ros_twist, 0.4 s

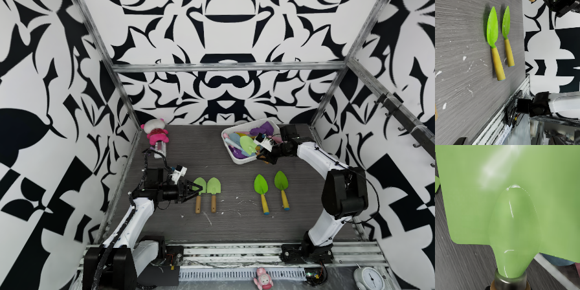R 404 -149 142, 29 62 -73, 88 -46 -4, 22. L 211 145 166, 20 -92 -34, -8 -36 93, 59. Camera -120 64 884, 63 -1 -78, -1 -100 0

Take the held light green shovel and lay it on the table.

right_twist: {linear: {x: -0.099, y: 0.099, z: 0.002}, angular: {x: 0.81, y: 0.59, z: -0.29}}
right_gripper: {position: 0.000}
left_twist: {linear: {x: -0.004, y: -0.017, z: -0.008}, angular: {x: -0.28, y: -0.10, z: 0.09}}
left_gripper: {position: 0.060}
